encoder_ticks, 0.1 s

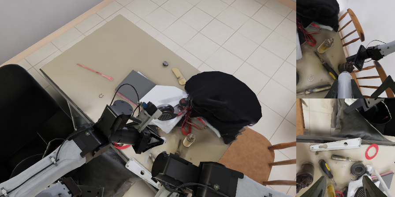R joints 75 80 75 -63 -3 -75, 75 -6 192, 5 37 -93, 49 80 35, 57. L joints -40 70 52 -21 38 -20, 190 12 218, 6 -87 -50, -66 -41 64, 20. Camera 25 44 847, 44 2 -90, 8 -100 2
2899,2957,2902,1329,2018,1197,57,1590,2840,2637,1804,2484,1819,20

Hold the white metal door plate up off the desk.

2903,3055,2957,1309,2036,1509,58,1670,2777,2576,1852,2425,2017,0
